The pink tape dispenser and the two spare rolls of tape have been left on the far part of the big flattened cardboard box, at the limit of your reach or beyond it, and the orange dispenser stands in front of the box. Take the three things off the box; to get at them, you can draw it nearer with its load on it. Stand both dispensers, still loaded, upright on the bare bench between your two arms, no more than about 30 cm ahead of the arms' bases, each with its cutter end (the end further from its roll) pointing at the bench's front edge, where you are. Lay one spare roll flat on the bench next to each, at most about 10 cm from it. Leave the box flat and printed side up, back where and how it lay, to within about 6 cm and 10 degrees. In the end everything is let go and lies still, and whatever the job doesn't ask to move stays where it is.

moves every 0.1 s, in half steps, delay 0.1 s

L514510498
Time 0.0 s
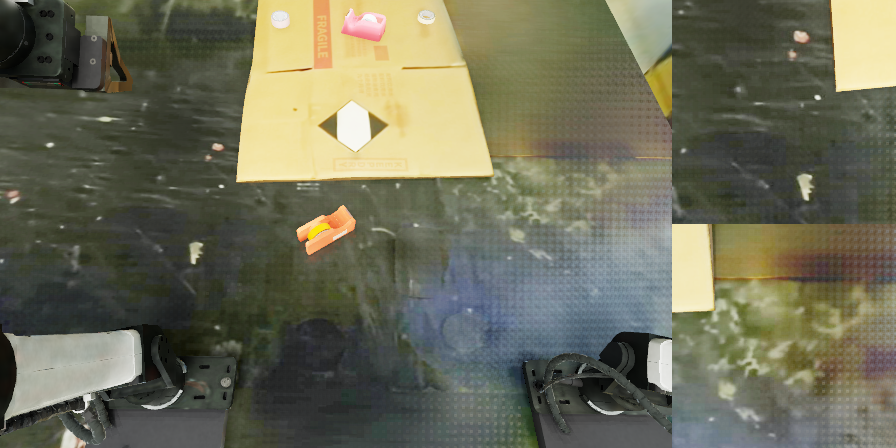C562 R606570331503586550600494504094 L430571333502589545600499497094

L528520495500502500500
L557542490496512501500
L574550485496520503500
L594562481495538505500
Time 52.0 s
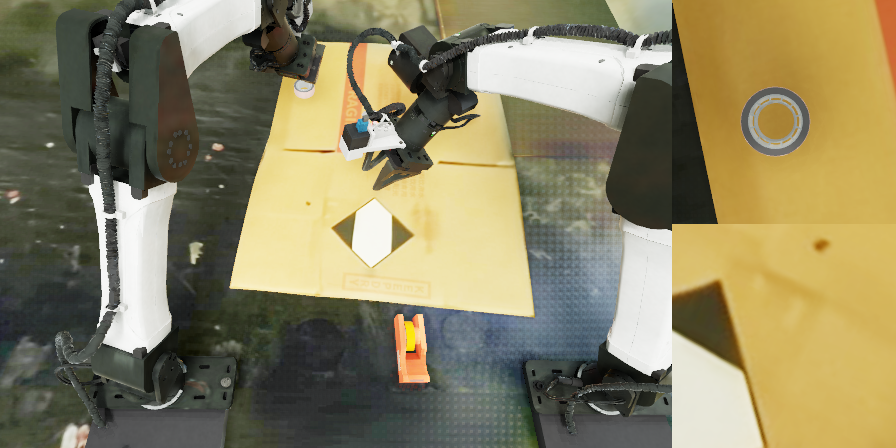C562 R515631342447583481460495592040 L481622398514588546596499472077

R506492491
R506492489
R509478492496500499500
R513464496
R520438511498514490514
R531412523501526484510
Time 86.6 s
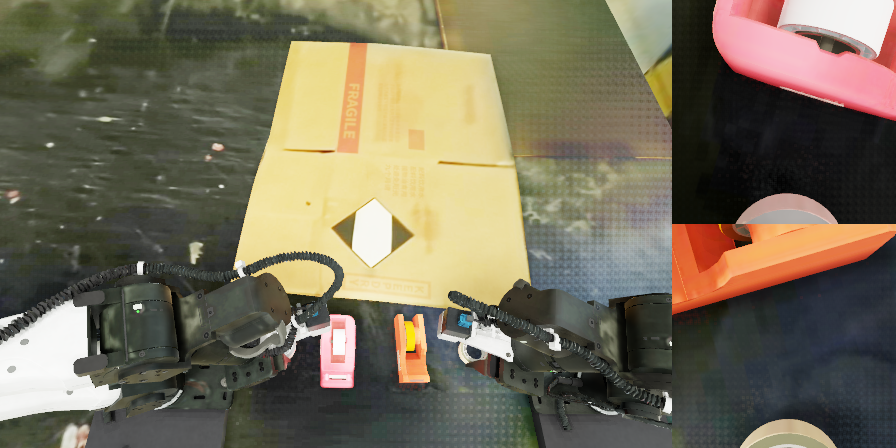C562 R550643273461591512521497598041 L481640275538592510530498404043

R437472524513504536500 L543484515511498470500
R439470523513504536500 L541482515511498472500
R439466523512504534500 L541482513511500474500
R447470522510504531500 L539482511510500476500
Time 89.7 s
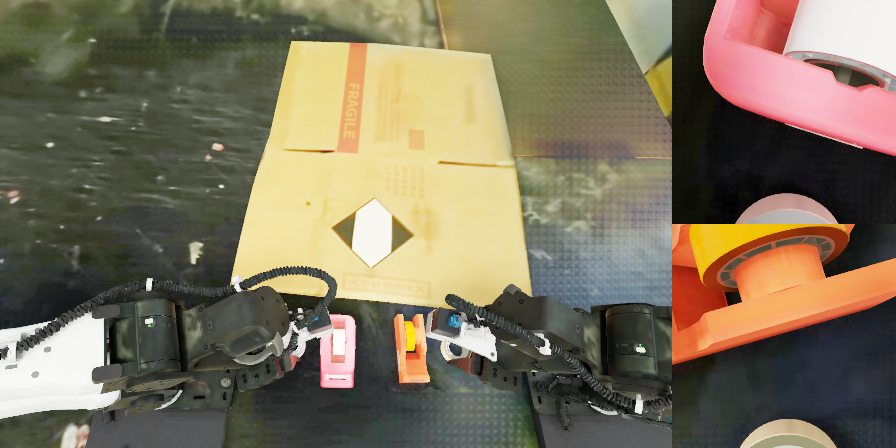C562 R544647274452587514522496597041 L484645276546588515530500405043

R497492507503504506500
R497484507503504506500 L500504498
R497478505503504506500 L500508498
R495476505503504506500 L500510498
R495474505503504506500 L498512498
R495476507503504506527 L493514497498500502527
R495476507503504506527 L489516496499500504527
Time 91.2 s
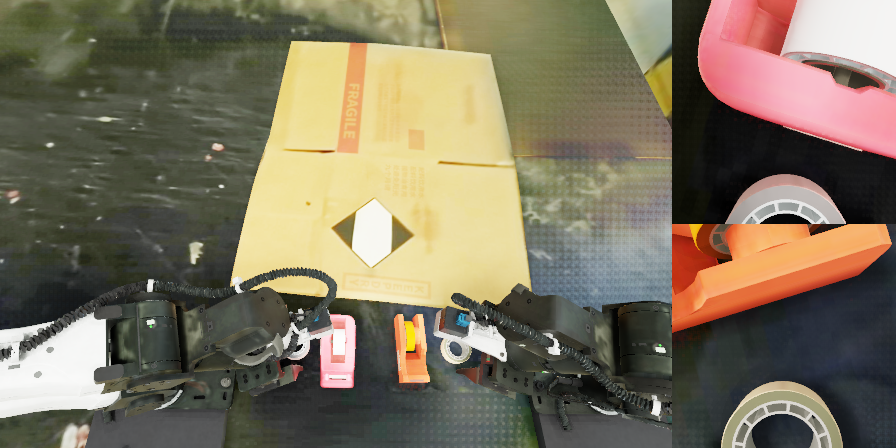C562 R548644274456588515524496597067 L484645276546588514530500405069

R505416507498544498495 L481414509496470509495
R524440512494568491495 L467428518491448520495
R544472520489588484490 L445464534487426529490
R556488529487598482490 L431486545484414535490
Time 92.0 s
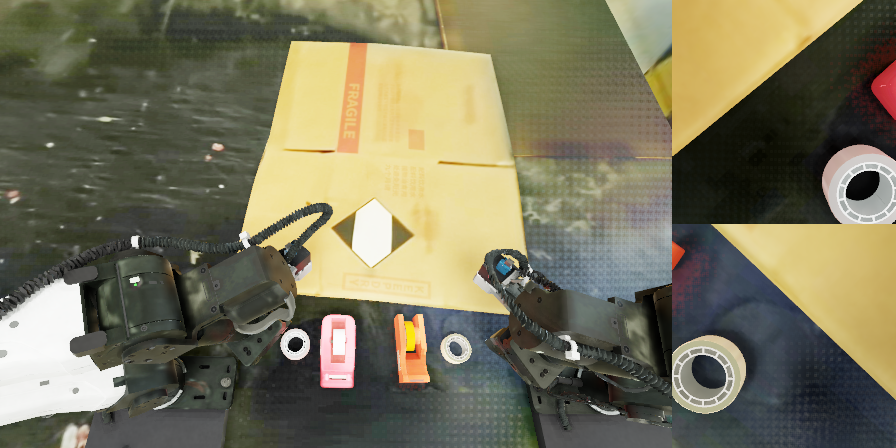C562 R559632279484595528580496560046 L476633285521595523577498436048

R536510522479598498490 L450506539477414516490
R525520514478594502492 L460514527476420512490
R507532505481574506494 L474524513481438507492
R496542499483558509500 L487528504486454502500
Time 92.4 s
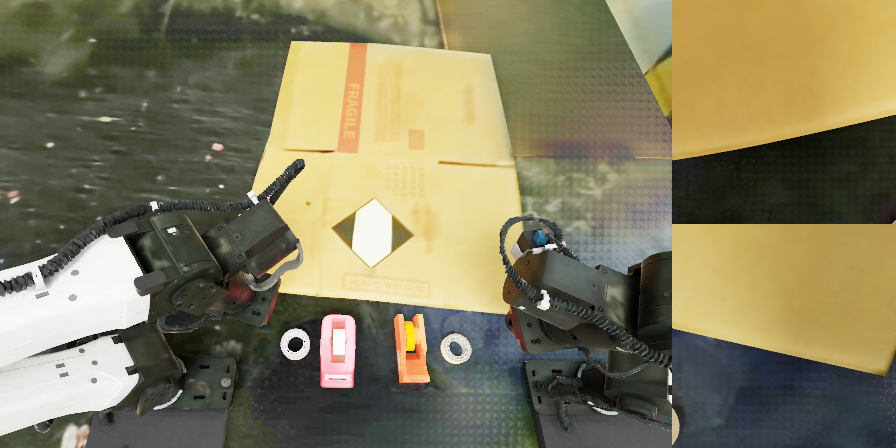C562 R567634283502597523599494514033 L469636292503599517597502475033

R487544496490534510500 L496524501492472499500
R483546497494520511500 L497528496494482499500
R480540500496510513500 L493530493494488501500
R476536502498504513500 L492528491494492501500
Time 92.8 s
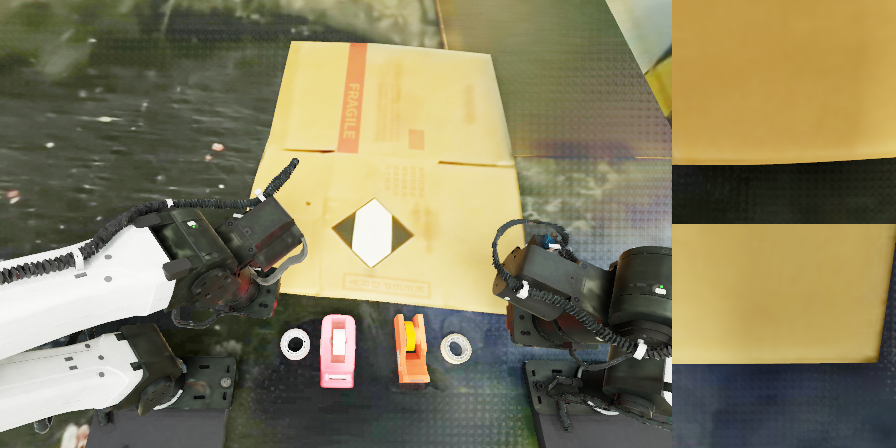C562 R569639283507598517600494496032 L468640293500599514599501488031

R476536502498502511500 L493526493494494501500
R478536502498502511500 L493526493494496501500
R480528502498502511500 L492520491494496501500
R480520502500500510500 L490512492494496501500
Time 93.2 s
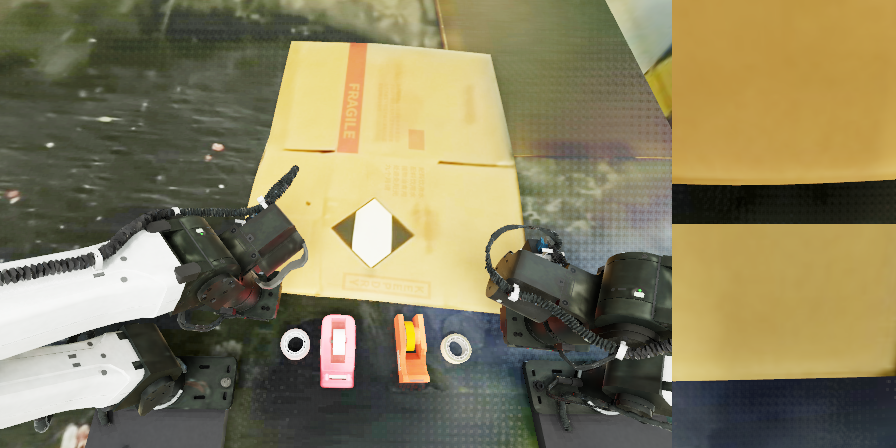C562 R569643283507598517600494495032 L469644293501599514599501489031

R480512504500500510500 L490506492494496503500
R482512501500500510500 L490504492494496503500
R484512501499500508500 L488504490492496503500
R486512501497500509500 L488504490492496503500
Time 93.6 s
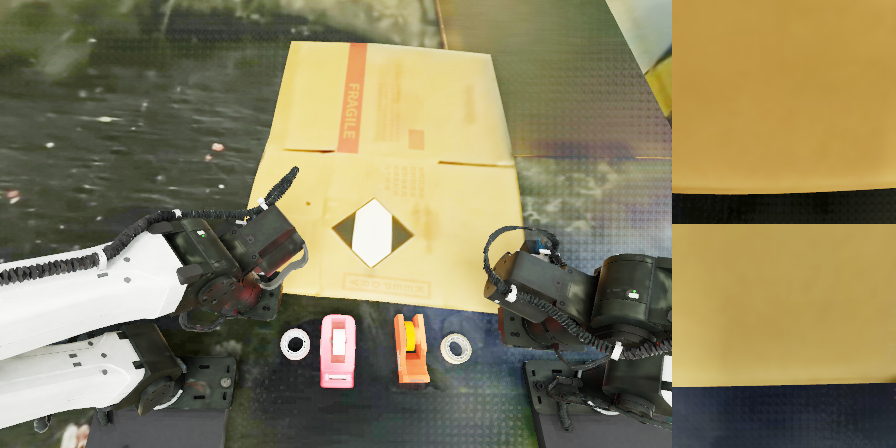C562 R568644283506598517600495495032 L469645293502599515599500489031

R487510498497500507500 L488504490493496505500
R490506500 L490504490494498503500
R494504499 L492502491
L493500493
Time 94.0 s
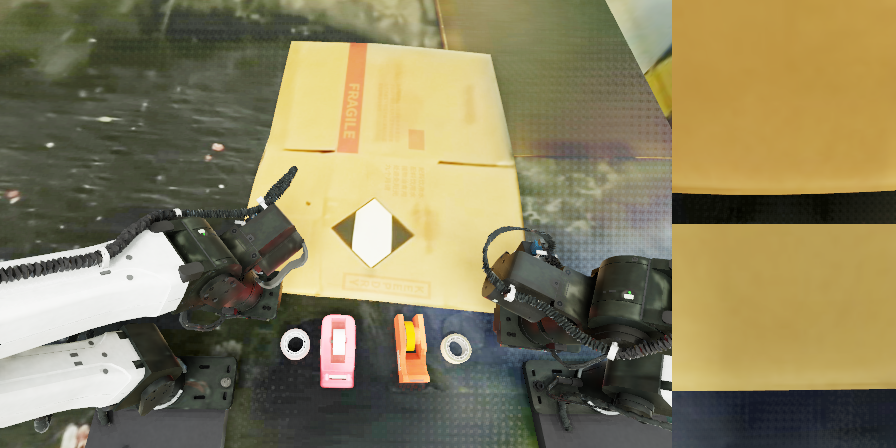C562 R567645283503599516600498494032 L469645293501599513600500491031

L493500495
L493500495
L495500497
hold
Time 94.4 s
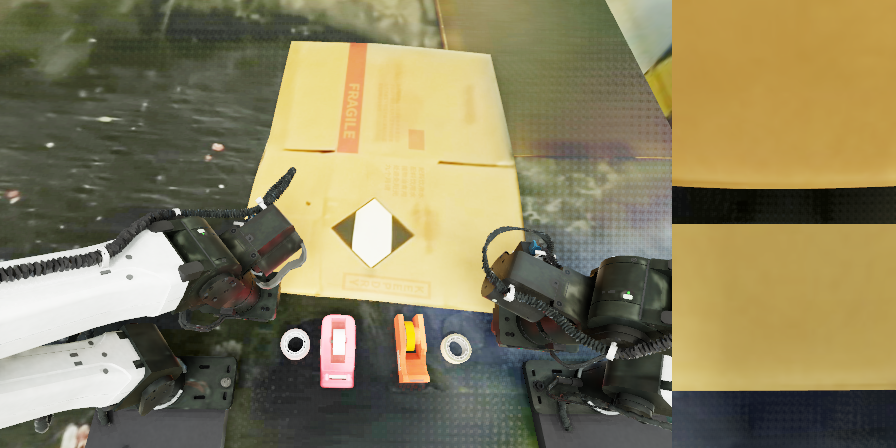C562 R566645283502599516600499494032 L468645292500599512600501491031

hold
L502498502
L502498502
hold
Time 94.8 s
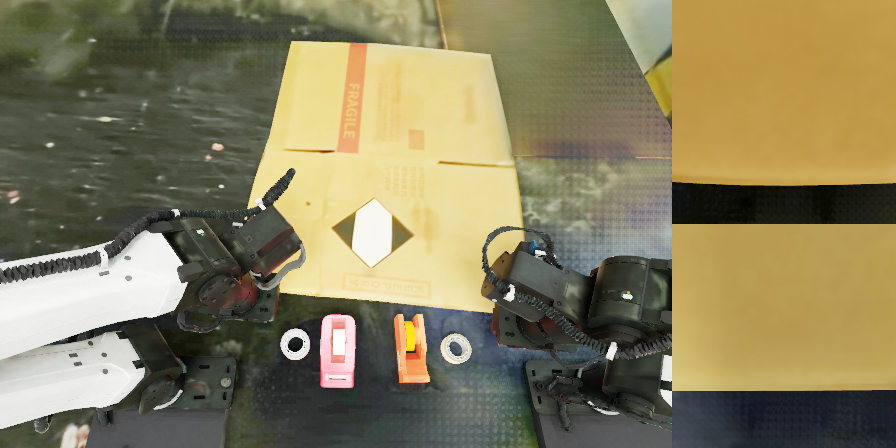C562 R566645283502599516600499494032 L468645292500599512600501491031

hold
R502508500 L502504502
R502516500 L500510502
R501514504 L501508504
R497506509 L503506508
R494500521 L509502519
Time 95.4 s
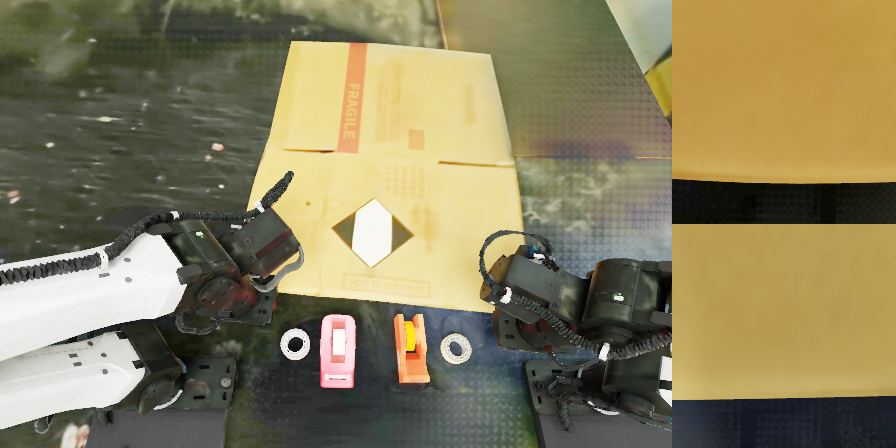C562 R568647283505599515600496494032 L467646291499599511600502491031

R497498527 L511502526
R497498531502496502500 L514502532504502499500
R494496534502494500500 L517498538506504497500
R490496545502492502500 L521494549508506497500
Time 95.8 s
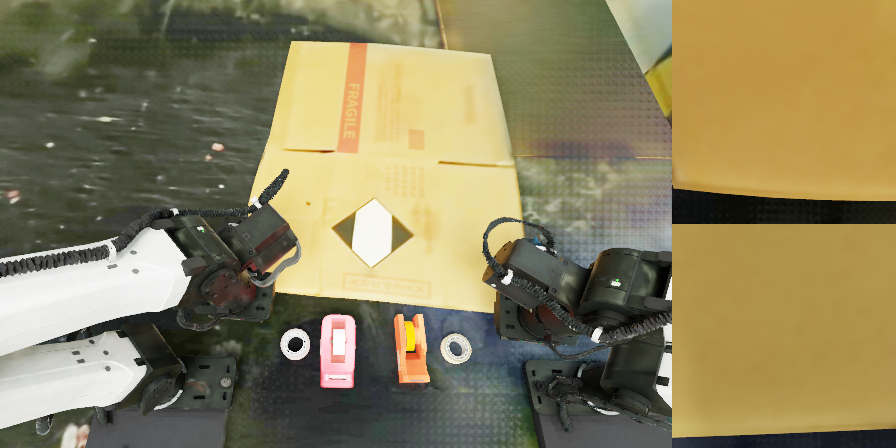C562 R569648286505599514600496492032 L465647292497600509600503493031

R486492557505492503500 L521494559507504495500
R484490580509494503500 L519494574508504497500
R481490597513492504500 L519494582509504496500
R477490610515490505500 L518494588509504496500
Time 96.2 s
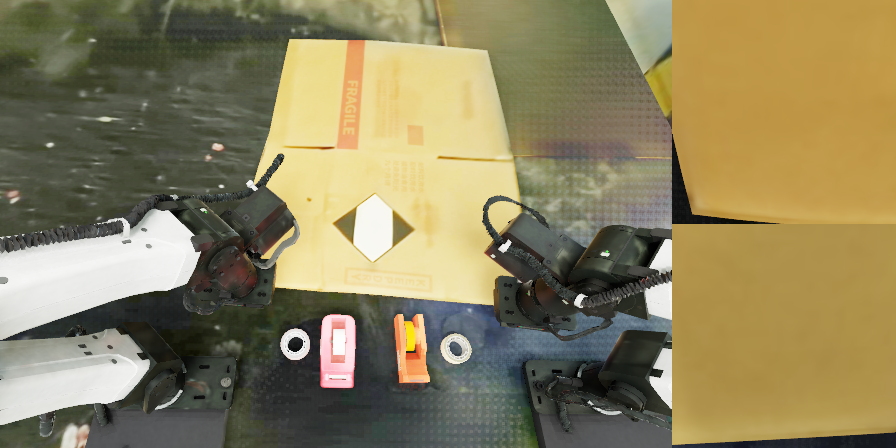C562 R570648290506599508600494493031 L465647298497600508600503495031

R500500500500500500500 L500500500500500500500
R500500500 L500500500500500500500
R501492484 L499500494
R499492486
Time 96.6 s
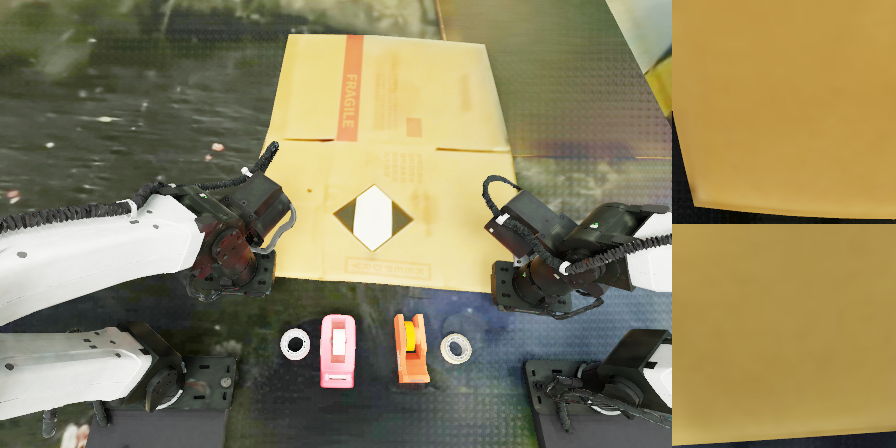C562 R570648294506600506600494493031 L465647300498600507600503496031

R503492491
R505492495
R505494495
R505486495 L503496504
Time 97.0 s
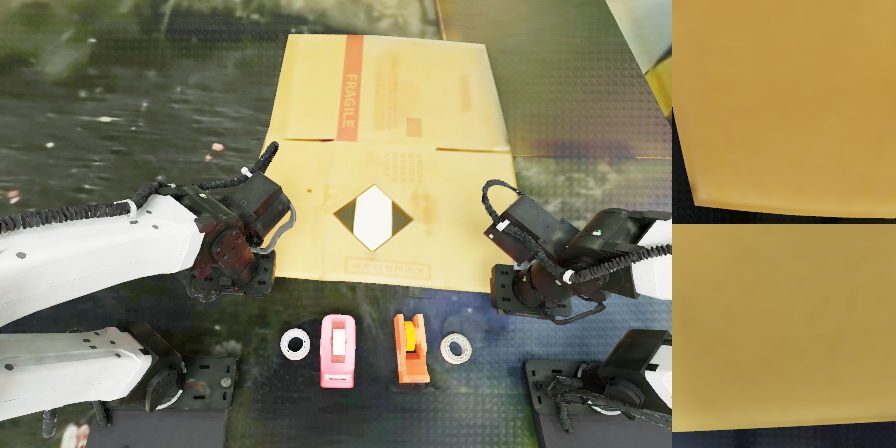C562 R569648293505600507600495494031 L465647300498600507600503496031

R505480495 L503490504
R503480508 L502490512
R502484520 L504490520
R496486543 L507490537
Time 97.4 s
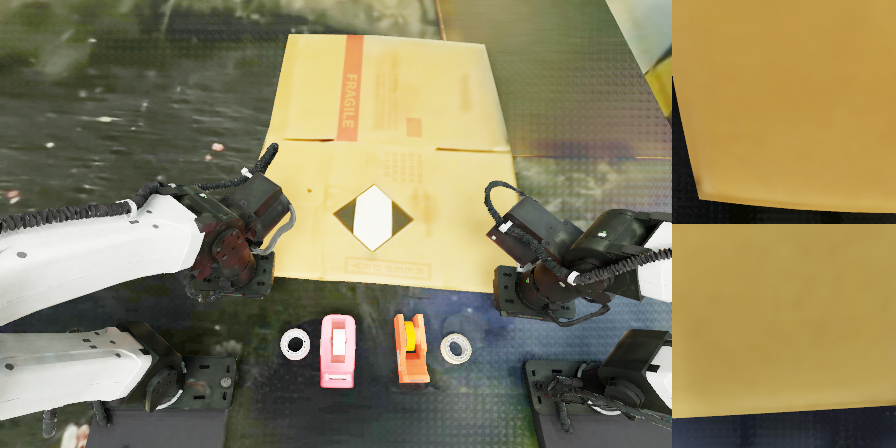C562 R570647292506600507600495493031 L464647300497600506600503496031

R493486562 L507490550
R490486577504494499500 L509492559
R485486586509490503500 L510492569508502497500
R481488595511488504500 L512492577509502496500
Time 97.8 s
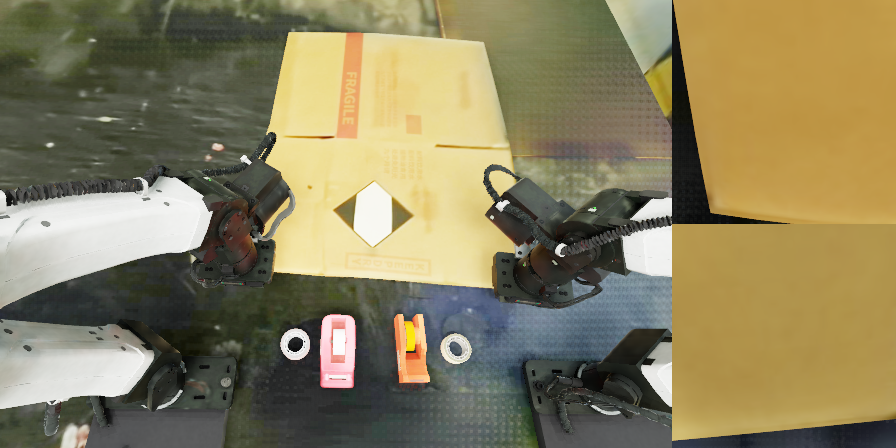C562 R571647297508600503599492491031 L464647304495600503600505497031

R479488599513488506500 L513492583511500496500
R477488608517488505500 L514492587511500496500
R476488612519488507500 L514490589513500496500
R474488616521488506500 L514492589515502495500
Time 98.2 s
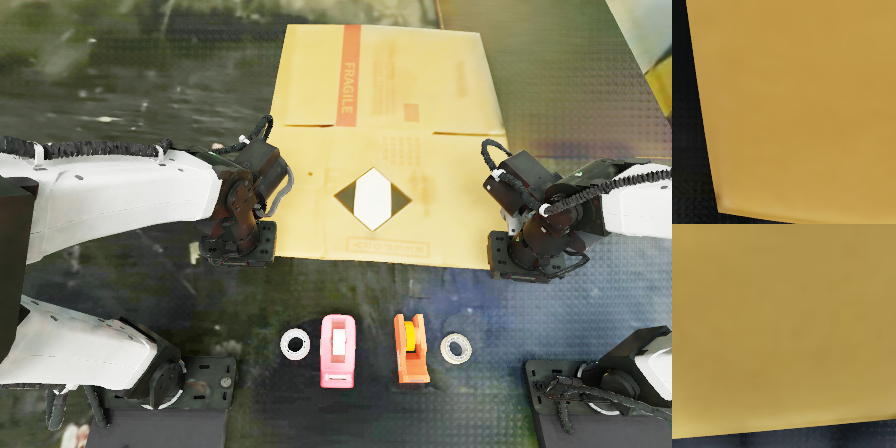C562 R571647306508600501599492495031 L464647312495600502600505499031

R477488618521490506500 L514492591515502495500
R477488620521490506500 L512492591515502495500
R477488622521490506500 L510492592515500495500
R477488622521490506500 L510492592515500495500
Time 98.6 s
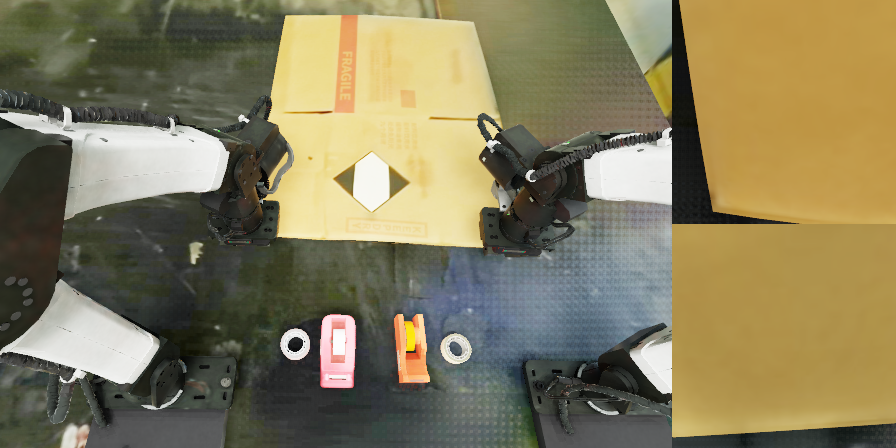C562 R570647317507600502600493498031 L464647321496600503600504501031

R479488620521490506500 L510494590513500496500
R481490617521490506500 L510494590513500496500
R481490617521490506500 L510494588512500498500
R483490617521490504500 L510494588512500498500
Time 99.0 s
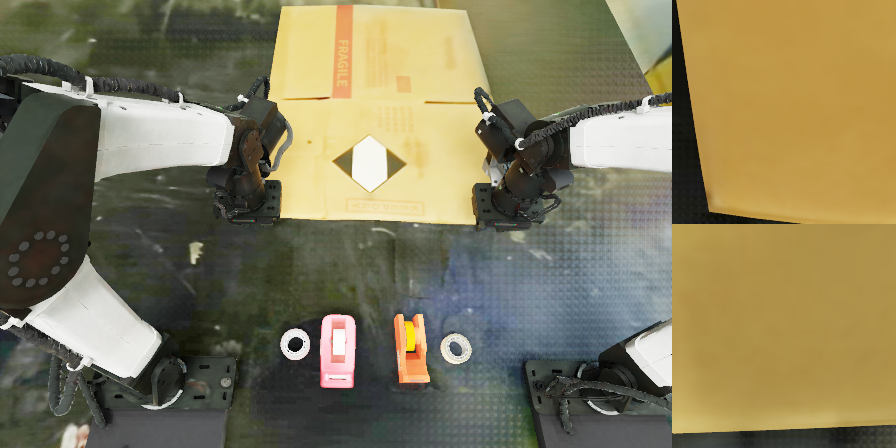C562 R568647329506600505600494501031 L465646330496600505600504503031

R483492617521490504500 L507496586512500498500
R483492617519490505500 L505496582512500498500
R484492615519492505500 L502496581510500498500
R486492612517492503500 L504496579510500498500
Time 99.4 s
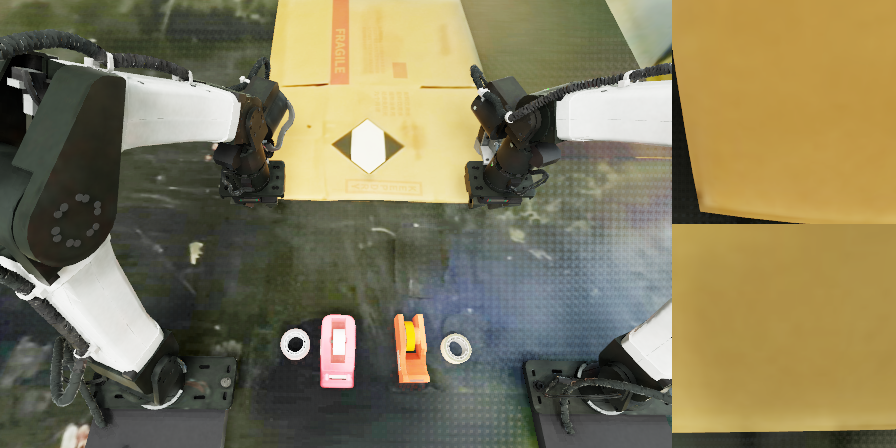C562 R567647341504600508600495504031 L466646340497600508600503504031

R487492606515494503500 L504498577508502499500
R488492592513494502500 L501498563506502499500
R491494577511496502500 L501500551
R493494554509496503500 L498500533
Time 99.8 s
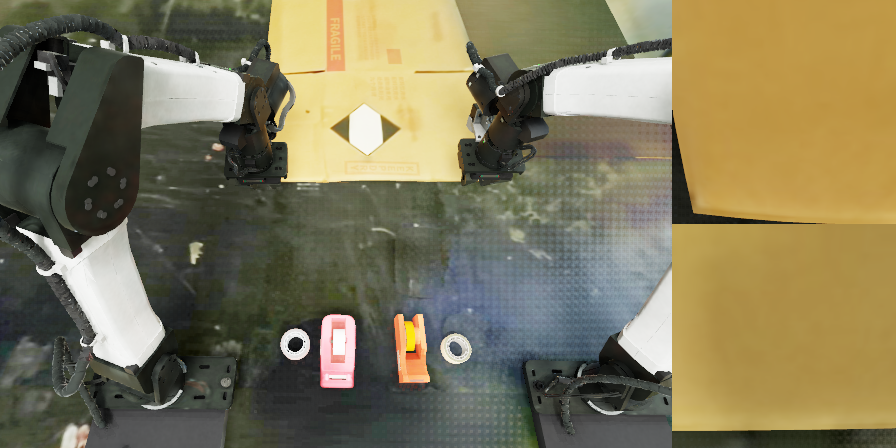C562 R565646353503599512600496506031 L467646350498599510600502505031

R495496540508498501500 L498500523
R496488521509498503500 L499492506
R496482509509498503500 L499484494504502501500
R499456492514498501500 L496458478510502500500
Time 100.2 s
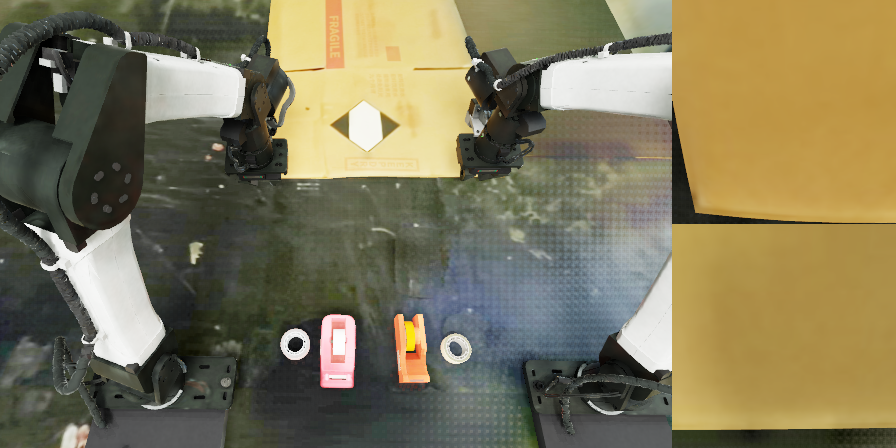C562 R565646354503599512600496507031 L467646351498599510600502505031

R500430476519498503500 L493432463514502501500
R503386469529500503526 L490392457524502500526
R501356473539500503526 L491366461533502502526
R503354469539500501534 L488364457533500504534
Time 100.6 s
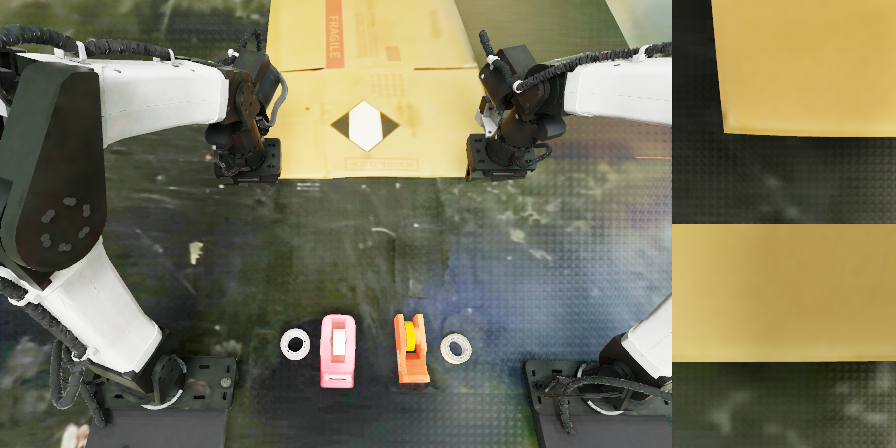C562 R566637350501598519600497507050 L465636345499599517600500504049

R509366460532502498520 L484374454530498507520
R513392461524502496521 L480398457521498506521
R515412461517504495511 L478418459516496507512
R513436469509504494507 L480440469510496508508
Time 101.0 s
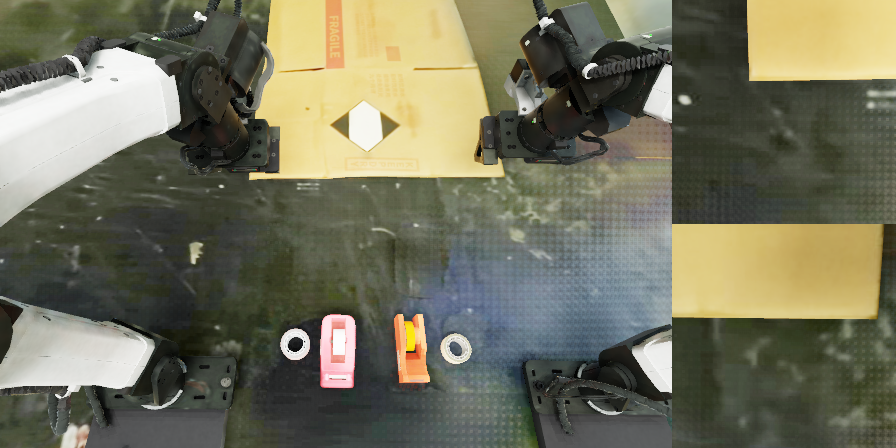C562 R567616344499593536600498508084 L464616338500595531600499503083

R510448478505504495500 L486448480507498507500
R506462489506504497500 L493460493507498505500
R502464502508502499500 L497464505511498502500
R498462511512502500500 L500466512513498502500
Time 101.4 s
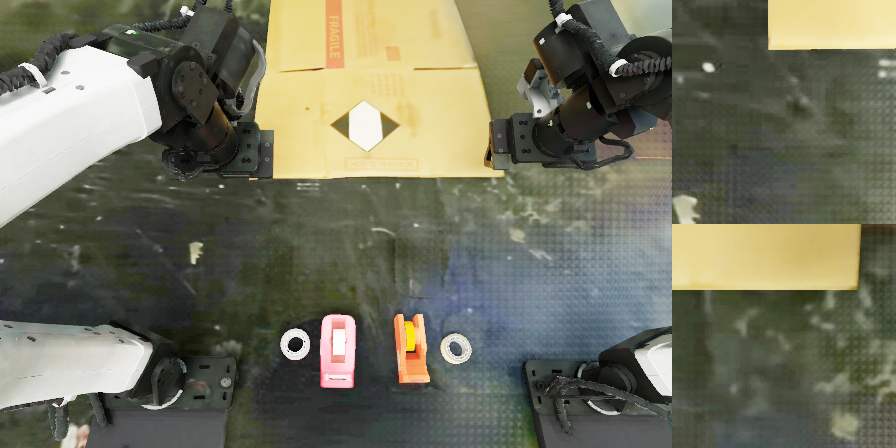C562 R568613339502594534600495507088 L462613333498596529600501504088

R496462513513502502500 L501468516514498501500
R495462515514502501500 L503468518514498501500
R495462515514502501500 L503468518514498499500
R495466515513502502500 L503470516514500499500
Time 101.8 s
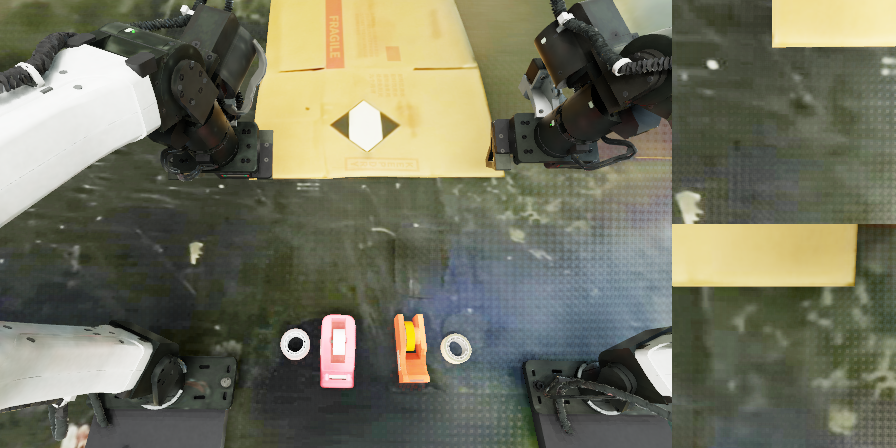C562 R569611339502594534600495507088 L462611333497595530600502504088

R498478511508502501500 L500480512510500500500
R499492506 L501492508
L501498506
L503500506
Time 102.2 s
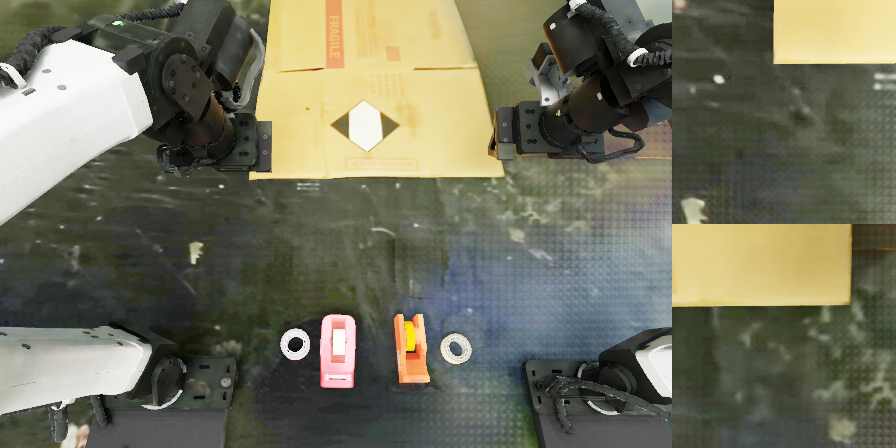C562 R568608341502592539600495506088 L462608334496594534600502504088

L503500506
L503500506
L503500506
L503502504
L503502504
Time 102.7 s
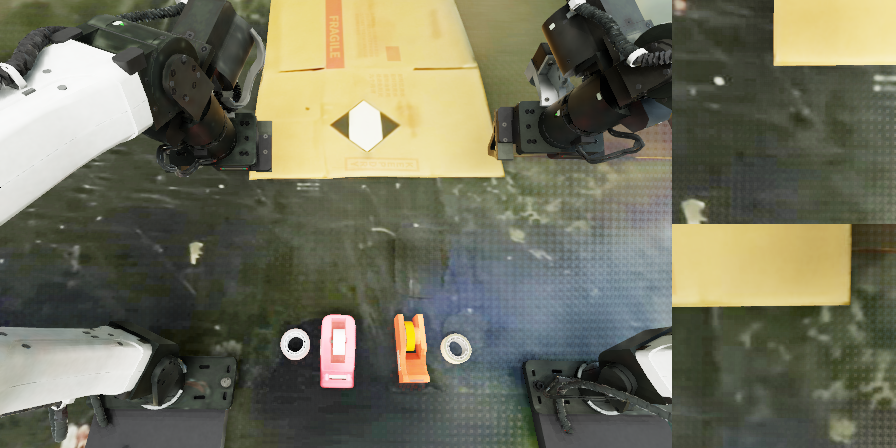C562 R568608341502592539600495506088 L462608335497594535600502504088

hold
hold
hold
hold
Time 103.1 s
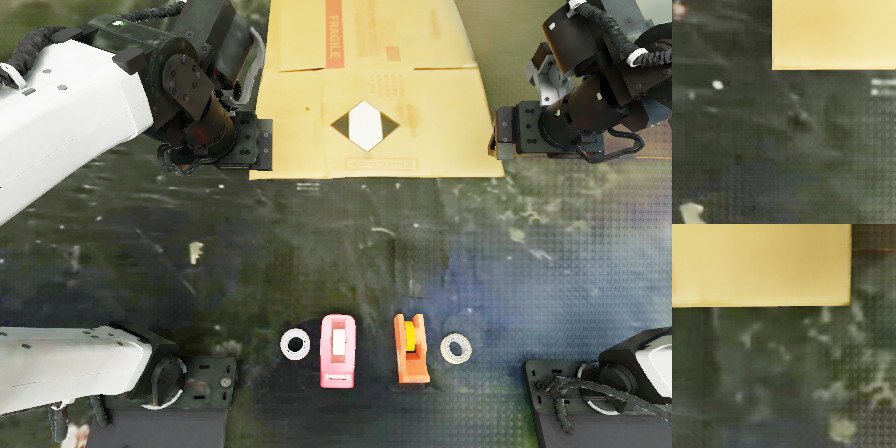C562 R568607341502592539600495506088 L462608335497593536600502505088

hold
hold
hold
hold
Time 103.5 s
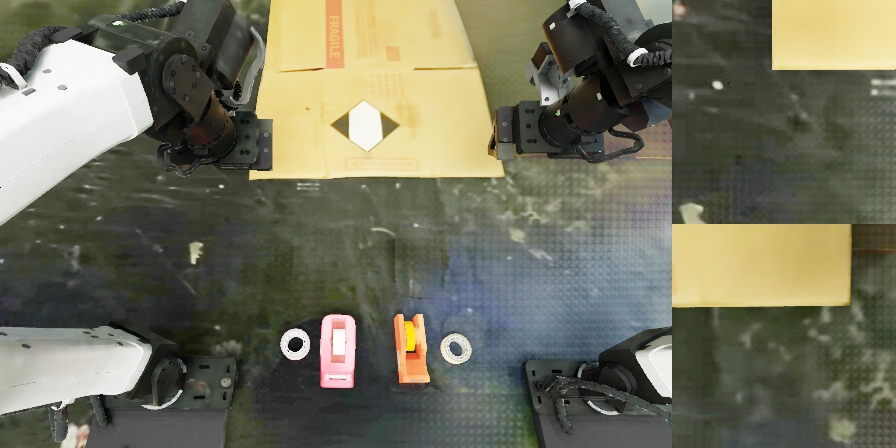C562 R568607341502592539600495506088 L462608335497593536600502504088

hold
hold
hold
hold
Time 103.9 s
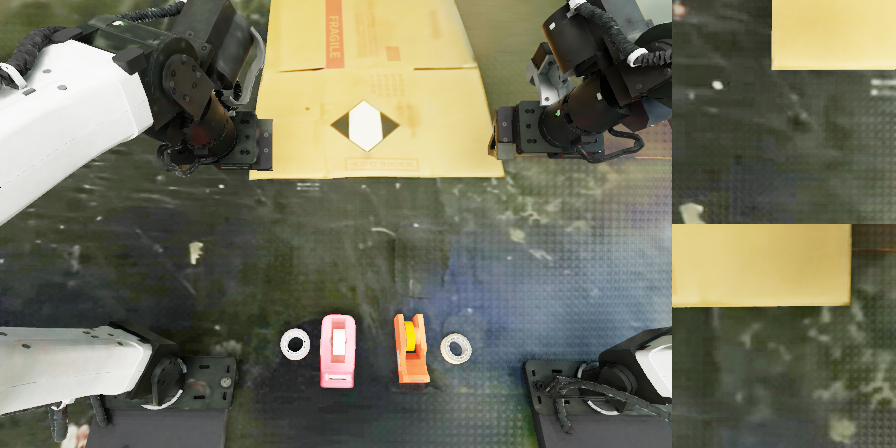C562 R568607341502592539600495506088 L462608335497593536600502504088

hold
hold
hold
hold
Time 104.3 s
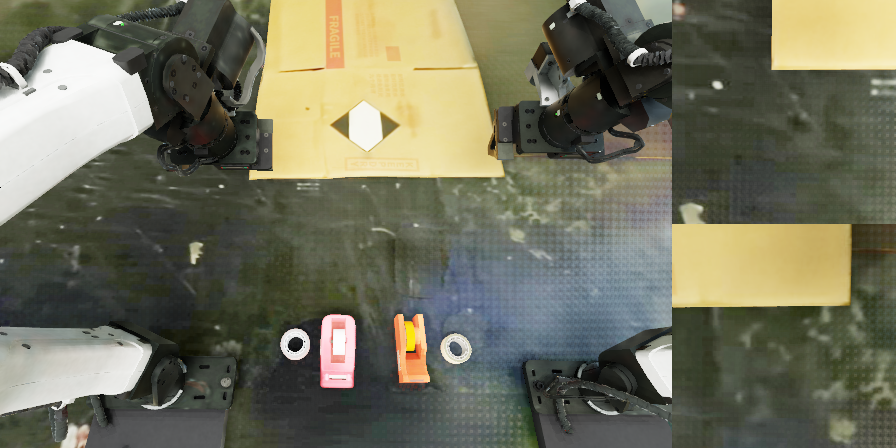C562 R568607341502592539600495506088 L462608335497593535600502504088

done
